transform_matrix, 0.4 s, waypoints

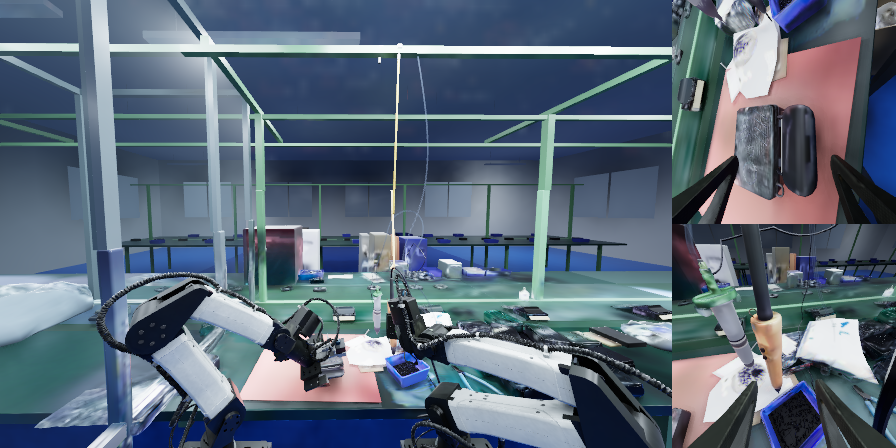R 249 -223 192, 95 -19 -26, -20 -98 -1, 57. L 199 35 76, 49 -49 -72, -86 -14 -48, 93. Camera -417 4 562, 100 -1 -6, -1 -100 0
right matrix: 0.252 -0.197 0.947 0.249 -0.062 -0.980 -0.187 -0.223 0.966 -0.011 -0.260 0.192; gripper: 0.057
left matrix: -0.136 -0.863 0.486 0.199 -0.861 -0.139 -0.489 0.035 0.490 -0.485 -0.725 0.076; gripper: 0.093

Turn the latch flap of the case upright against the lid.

right matrix: 0.252 -0.196 0.948 0.249 -0.062 -0.980 -0.187 -0.223 0.966 -0.011 -0.259 0.192; gripper: 0.058
left matrix: -0.172 -0.859 0.481 0.215 -0.849 -0.118 -0.514 0.035 0.499 -0.497 -0.710 0.067; gripper: 0.094
